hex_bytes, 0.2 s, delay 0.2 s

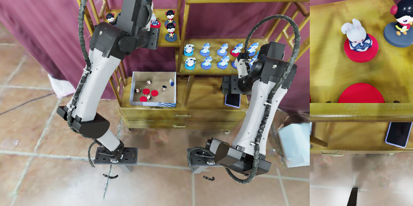R 304 523 386, 1 89 46, 100 0 -2, 93. L -29 376 525, 24 52 82, 96 0 -29, 58. Camera 839, -2 85 52, 100 2 0

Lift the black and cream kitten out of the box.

80080080080080080000079B85F6C17BB81185E60B
